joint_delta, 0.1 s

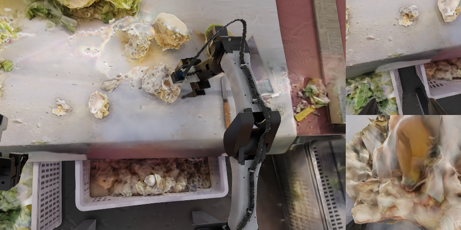R joints 2 157 141 -80 -35 -109, 490 -116 19, -10 57 -82, 95 31 10, 87. L joints 27 71 65 -65 15 35, 251 313 194, 39 -8 -92, -17 -99 1, 57. Camera 201 39 771, 23 -16 -96, -5 -99 15

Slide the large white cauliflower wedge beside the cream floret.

R535472456539519538501 L500500500500500500501
